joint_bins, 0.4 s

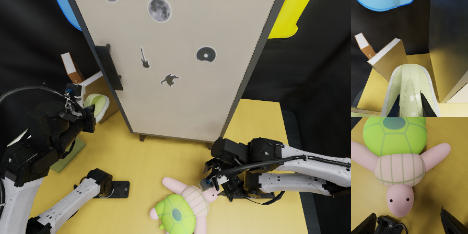R joints 75 47 46 -67 -16 -42, -3 -131 153, -18 44 -88, 86 50 7, 82. L joints -24 35 70 -60 -19 1, 189 290 359, 91 -4 -40, -11 -98 -15, 20. Camera -165 -6 834, 55 2 -84, 0 -100 -2

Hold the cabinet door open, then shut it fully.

147 142 164 148 169 181 227 128 128 128 128 128 128 0
